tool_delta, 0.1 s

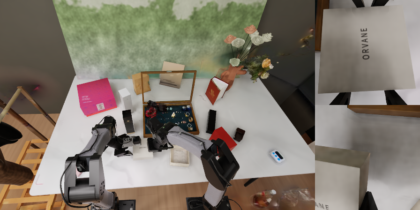R -5 808 336, -28 96 4, 94 27 19, 0. L -125 796 329, 54 84 5, 7 1 -100, 51. Camera 879, 2 78 63, 100 -2 0

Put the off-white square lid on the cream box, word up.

R499482478507502497500 L515506490499504500499
